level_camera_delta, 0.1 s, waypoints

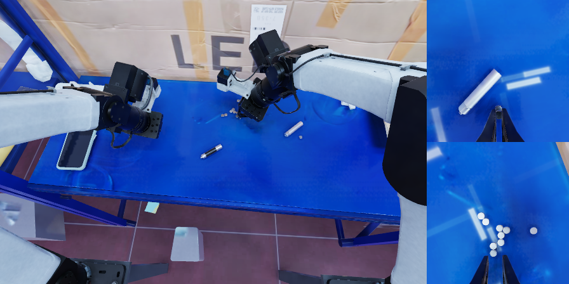R 63 524 371, -38 90 20, 46 -1 89, 17. L -187 535 331, 10 92 39, 97 0 -25, 8. Camera 556, -3 89 46, 100 4 0

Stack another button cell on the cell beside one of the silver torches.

R498519498498500498501 L500502502501500500497
